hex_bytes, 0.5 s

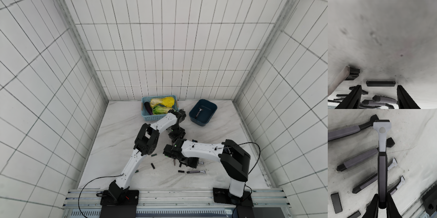R 171 828 289, 47 88 12, 81 -37 -46, 12. L 99 875 455, 23 94 -25, 74 0 67, 48. Camera 892, -1 76 65, 100 1 0

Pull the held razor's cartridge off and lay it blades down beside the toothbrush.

8AD8078597DF719972FFF8417BE6E77957F1839757
